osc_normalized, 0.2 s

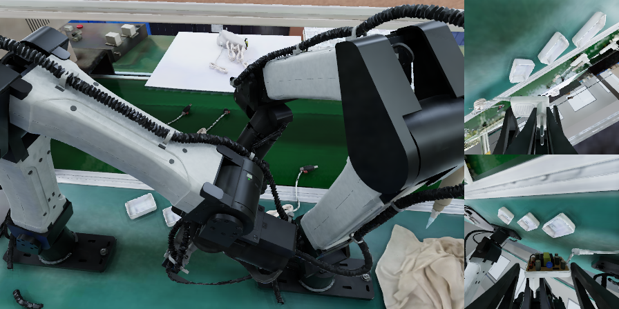R 108 -61 94, -37 50 -78, -23 -87 -44, 73. L 82 -42 103, 70 20 -69, 22 85 47, 13. Camera -227 -126 554, 68 8 -73, 11 -99 -2

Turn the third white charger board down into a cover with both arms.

[0.012, -0.019, 0.005, -0.018, -0.007, 0.004, -0.58, 0.002, -0.008, -0.001, -0.001, 0.003, -0.006, 1.00]
